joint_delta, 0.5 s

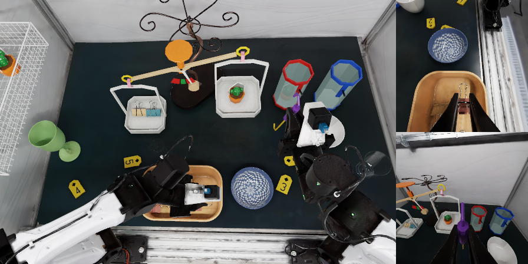R joints 43 47 40 1 37 4, 288 -173 320, 99 11 -9, 11 -99 -1, 14. L joints -51 68 40 -29 24 32, 129 39 112, -1 -64 -77, -100 1 0, 17. Camera 9 0 876, 39 7 -92, 2 -100 -7

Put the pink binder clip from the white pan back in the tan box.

R500500500500500500486 L495537431607492491493
